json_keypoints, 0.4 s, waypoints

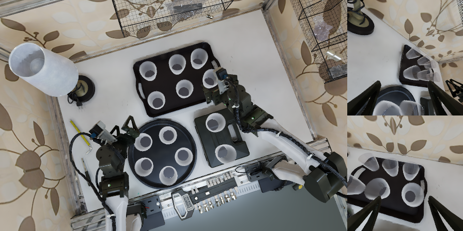R 428 -158 170, 82 17 -54, 21 -98 1, 95. L 366 234 189, 83 -27 -49, 11 -78 62, 95. Camera 254 64 974, 11 -3 -99, -29 -96 0
{"right": {"points": [329.0, -179.1, 234.8, 415.8, -102.3, 169.5, 440.2, -214.2, 170.9]}, "left": {"points": [266.3, 266.4, 247.8, 372.0, 189.2, 224.1, 359.2, 278.5, 153.4]}}

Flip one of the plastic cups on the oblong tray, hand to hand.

{"right": {"points": [344.9, -116.4, 241.0, 403.3, -30.9, 157.6, 445.5, -137.4, 156.7]}, "left": {"points": [267.1, 215.8, 272.9, 354.7, 119.8, 301.1, 352.1, 153.7, 191.6]}}
